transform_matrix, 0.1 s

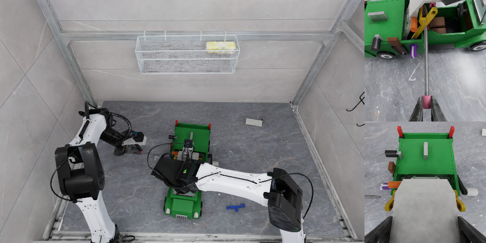R 279 49 158, 72 -9 -69, -13 -99 0, 84. L 346 245 145, -5 -68 -73, -99 15 -7, 12. Camera -111 65 899, 63 0 -78, 0 -100 0
right matrix: 0.684 -0.129 0.718 0.279 -0.089 -0.992 -0.093 0.049 0.724 0.000 -0.690 0.158; gripper: 0.084
left matrix: -0.158 -0.986 -0.046 0.346 -0.720 0.147 -0.678 0.245 0.676 -0.074 -0.734 0.145; gripper: 0.012

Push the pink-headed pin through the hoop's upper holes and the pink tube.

right gripper: 0.043
left matrix: -0.111 -0.989 -0.094 0.330 -0.695 0.145 -0.704 0.242 0.710 -0.012 -0.704 0.150; gripper: 0.000
